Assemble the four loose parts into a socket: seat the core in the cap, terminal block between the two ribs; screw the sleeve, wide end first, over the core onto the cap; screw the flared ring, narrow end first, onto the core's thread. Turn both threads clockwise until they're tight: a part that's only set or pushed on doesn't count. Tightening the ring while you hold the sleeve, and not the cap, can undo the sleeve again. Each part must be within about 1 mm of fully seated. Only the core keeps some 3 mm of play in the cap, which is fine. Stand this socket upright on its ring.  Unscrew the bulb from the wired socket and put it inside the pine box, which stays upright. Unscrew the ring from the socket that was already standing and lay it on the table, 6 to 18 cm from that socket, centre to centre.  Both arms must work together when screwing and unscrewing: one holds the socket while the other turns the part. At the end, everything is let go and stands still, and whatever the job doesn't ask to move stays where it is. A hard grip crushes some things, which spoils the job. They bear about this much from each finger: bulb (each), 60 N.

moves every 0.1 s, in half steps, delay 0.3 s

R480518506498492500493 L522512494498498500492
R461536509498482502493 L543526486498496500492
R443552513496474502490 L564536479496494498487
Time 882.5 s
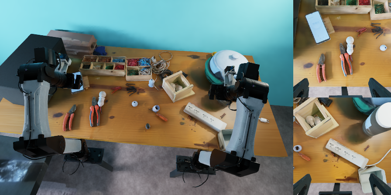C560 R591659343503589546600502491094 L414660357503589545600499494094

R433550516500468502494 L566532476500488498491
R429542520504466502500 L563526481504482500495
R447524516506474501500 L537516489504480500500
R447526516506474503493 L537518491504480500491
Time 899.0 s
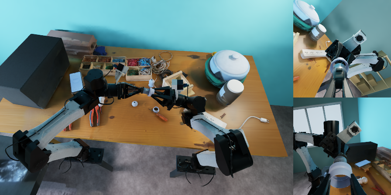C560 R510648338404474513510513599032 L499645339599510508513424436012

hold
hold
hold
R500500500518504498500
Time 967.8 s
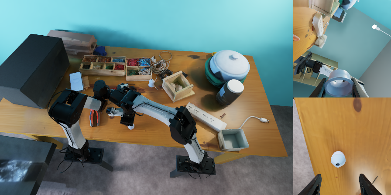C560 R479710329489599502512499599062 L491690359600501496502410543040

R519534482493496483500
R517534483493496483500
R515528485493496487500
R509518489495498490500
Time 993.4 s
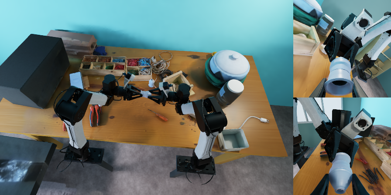C560 R507690361400500509509504599038 L500691362599505489495439421040

R491498483506490501490
R491498483506490501490
R493498483506490501490 L504500502
R493498483506490499490 L504500502
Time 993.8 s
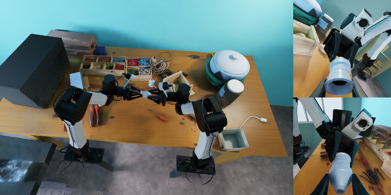C560 R507690361400500509509504600038 L500691362599505488494439421040

R493498483506490499490 L504500502
R493498483506490499490 L504500502
R493498483506490499490 L504500502
R493498483504490500490 L504500502
R493498483504490500490 L504500502
R493498483504490500490 L504500502516498499500
R493498483504490500490 L506502501532498497500
R493498483504490500490 L508500501546498496500
R493498483504490500490 L510500501552496496500
R493498485504490502490 L512502501554496497500
R493498485504490502490 L514502501556494497500
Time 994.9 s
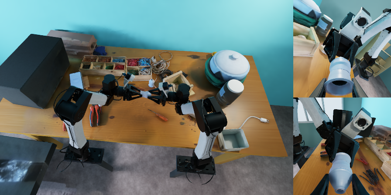C560 R507690361400500508508504600038 L500691361599505488493448415040

R493498485504490502490 L514502501558494497500
R493498485504490502490 L516502501560494497500
R493498485504490500490 L500500500500500500500
R493498485502490500490 L500500500500500500500
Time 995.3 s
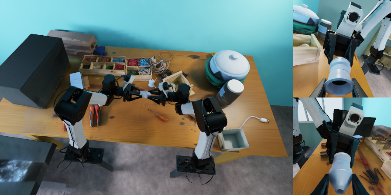C560 R507690361400500508508503600038 L500691361599505488490470405040

R491498485500490500490
R493498485500490500490
R493500485500490500490
R493498485500490500490 L502500500486500501500
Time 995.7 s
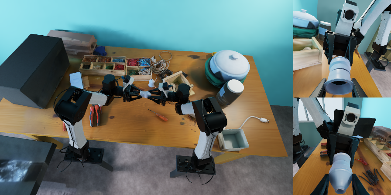C560 R507690361400500508508502600038 L500692361599505488490476404039

R493500485500490500490 L502500500472500502500
R493500487500490500490 L502500500460500503500
R493500487500490500490 L504500500452502504500
R493500487502492500490 L498500502464500503500
R495498486502492500490 L492500503476500502500
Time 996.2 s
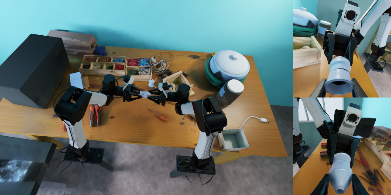C560 R506690360400500508508502600038 L500692361599505487490468406039

R495498488502492500490 L488498505486498501500
R497498490502492500490 L485500507492498501500
R497498492502494500490 L488500505
R499498492 L492500505
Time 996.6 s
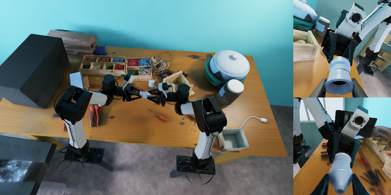C560 R506690360400500507507502600038 L499692360599504485488455412039

R501500494 L495500506
R502500496 L495500508496494500500
L495500508498494500500
L495500510498494502500
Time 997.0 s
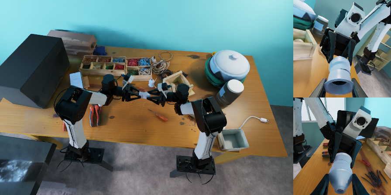C560 R505690359400500505505502600038 L498691360598504483487454412039

L495500510498494500500
L495500510498494500500
L495500508500494500500
L497500508502494500500
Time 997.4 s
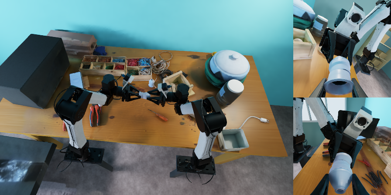C560 R505690359400500505505502600038 L498691360598504483487453413039

L497502508
L497500508
L497500508
L497500508
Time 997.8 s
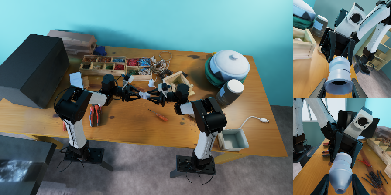C560 R505690359400500505505501600038 L498691360598504483487453413039

L497500508
R502500500500500500504 L499500508502496502500
L501500508506496501500
L505500508510496499500
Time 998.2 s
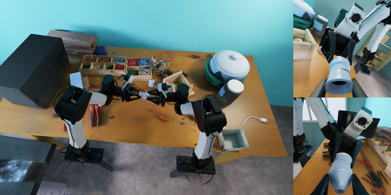C560 R505690359400500504504502600038 L498691360598504483487453413039

L507498507514496499500
L511498507518496498500
L513498507522496498500
L513498507520496498500
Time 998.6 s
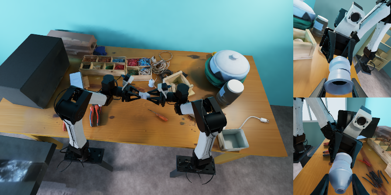C560 R505690359400500504504502600038 L498692360598504483487455412039

L515498507516496499500
R516498499 L513498507512496501529
R530498497 L512498505508496501529
R544502496496504500500 L496496502506500501516
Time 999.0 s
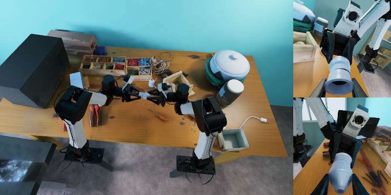C560 R505690359400500505505502600038 L498692360599504484486462408040

R558504499490514499500 L479492494504506500500
R551508490478520496500 L464494501502502502500
R537508483467526495500 L452494506502498504500
R528518500457542490500 L480500500501494508500
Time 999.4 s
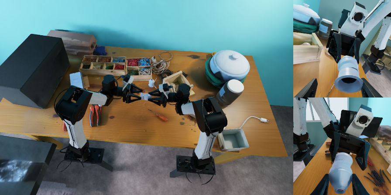C560 R509691357400501503503504600038 L499693362599506489492465407068

R525530514449550486500 L513508493499488512500
R526540522444556483500 L534518497497480516500
R526546526442558479500 L542526500496476518500
R528554524442560475500 L545526506498472518500
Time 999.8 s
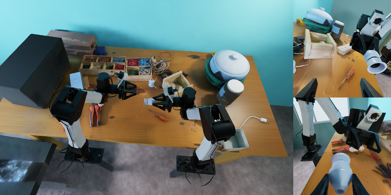C560 R513689348400503504504516599038 L491694372599511507510466406068

R532558523442560473500 L541524513498468518500
R534564521441558469500 L542524517498466518500
R538568519441558465500 L542522519498466518500
R539572515441556461500 L542518521498464518500
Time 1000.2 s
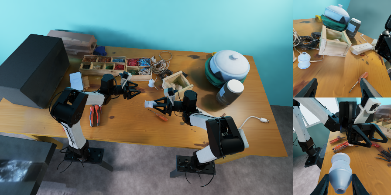C560 R514690344402512516519536591038 L496699378593522528534468412068

R543572510442554459500 L544516524497464516500
R545572508444552455500 L547514530497462516500
R547566510448550452500 L549520532497462516500
R549560510451548448500 L549534530493462517500
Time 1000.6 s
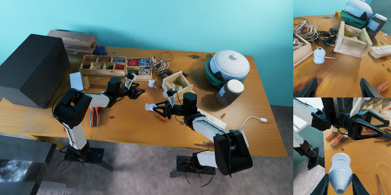C560 R516693340407528524536553577038 L499705384580533550559475423068

R551558506455546446500 L547544528490462519500
R554560501457542441500 L545546528490460519500
R556560497459540439500 L547542528491460517500
R560558495462536435500 L546542526491460517500
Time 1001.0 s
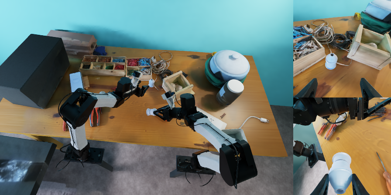C560 R517698336416549524553562558038 L504707392561539569578484440068

R562558493466534433500 L544546524489460517500
R563562491468530428500 L542548521489462517500
R567564490470528426500 L542548517489464517500
R569560488474524424500 L534544501489478513500
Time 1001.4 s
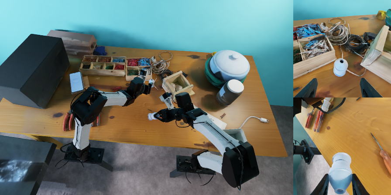C560 R519701332429568519568559543038 L508710400537544582592493463068

R573556488477520422500 L527540490489492509500
R573550488483516421500 L522534478488502505500
R574546492488514425500 L530526477488508499500
R570540498494512434500 L538522479490512497500
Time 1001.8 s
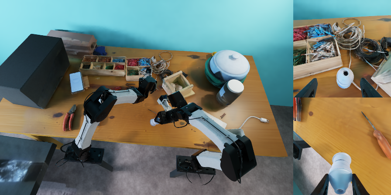C560 R521706327449586508582546533038 L510714405516546587598501481068

R569534504499510440500 L542522478490514495500
R565528507501508444500 L544522478492516495500
R561524509503506446500 L537522481492516497500
R559522511506506447500 L533516483492514497500
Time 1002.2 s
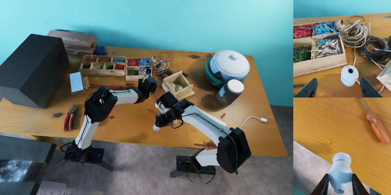C560 R524710322469595500590530531038 L509714405512547587599503485068

R557520515506506453500 L523508488494510497500
R556518517506506455500 L514500495498506496500
R556516517508506457500 L506498499
R552514520509506461500
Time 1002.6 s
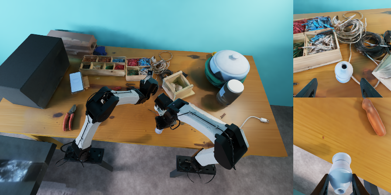C560 R525712320480598497592520533038 L513717402517550585598501480068

R550510522509506465500
R548510524509506469500
R546508526512506471500
R546508524510506471500
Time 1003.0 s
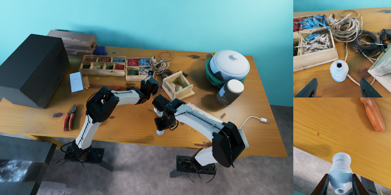C560 R526713319486599495593514533038 L514717402519551584598500478068

R546508524510506471500
R542508525510506473500
R536506523510506479500
R528502520511504483500
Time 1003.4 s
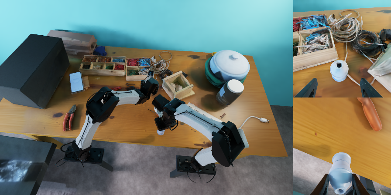C560 R527713319490599495594511533038 L514717402519551584598500478068

R519500516509502487500
R515500513507502491500
R509502507506500496500
R504502504
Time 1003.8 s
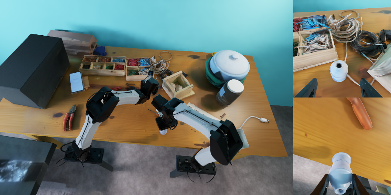C560 R531714320497600498595503532038 L514717402519550584598499478068

hold
hold
hold
hold
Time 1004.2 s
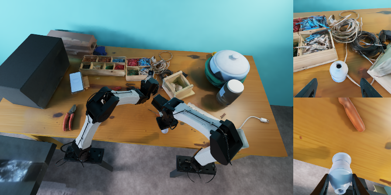C560 R532714322500600500595500532038 L514717402519550584598499478068

R498510498 L501510510
R498518498 L504520520
R500528498 L508532529
R500532498 L511534533
R498532500 L507528536
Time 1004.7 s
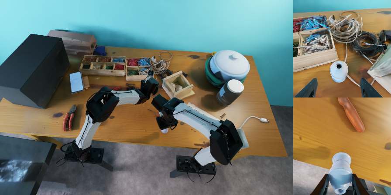C560 R532714322500600501595500532038 L514718403519550585598499478068

R496528500 L505516532
R496526500 L506508528
R498524500 L508506523
R498524498 L510508521
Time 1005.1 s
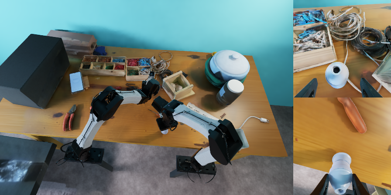C560 R532718322499600501595500532038 L515724407517551584598501480068

R498524498 L508512519
R498524498 L508512519
R500522496 L507510515
R500518496 L505504512
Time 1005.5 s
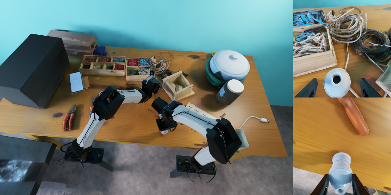C560 R532721322499600502595500532038 L516725409517550585598500480068

R500516496 L505502508
R500514496 L505500508
R500512496 L505498508
R501512494 L505500508
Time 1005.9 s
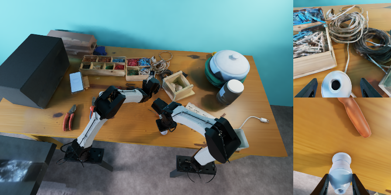C560 R532722322499600502595501532038 L516727410517550585598500480068

R501510494 L502500506
R501510494 L500502504
R502508496
R500504496
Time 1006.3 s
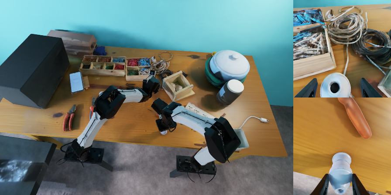C560 R531723322499600502595501532038 L516726411519550585598500479068

hold
hold
R498500498498500500520 L500498500500500500492
R498500498498500500520 L500500500500500500492
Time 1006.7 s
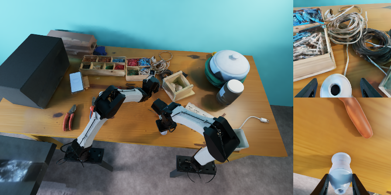C560 R532724322500600501595500532038 L517727411519550584598500478068

R500500498498500500513 L500500500500500500484
L500500500500500500484
L500500500500500500484
L500500500500500500484
